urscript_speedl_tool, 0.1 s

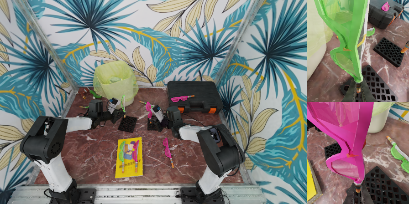R 2 708 414, -73 49 47, 59 12 80, 9. L -185 716 469, 75 45 48, 62 -23 -75, 9. Camera 793, 1 79 62, 100 -1 0

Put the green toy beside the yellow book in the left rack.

speedl(in_tool([-0.012, -0.007, 0.011, 0.02, -0.03, 0.00]), a=5) # right
rq_move(255) # right
speedl(in_tool([-0.015, -0.011, -0.001, 0.00, 0.00, 0.00]), a=5) # left
rq_move(255) # left
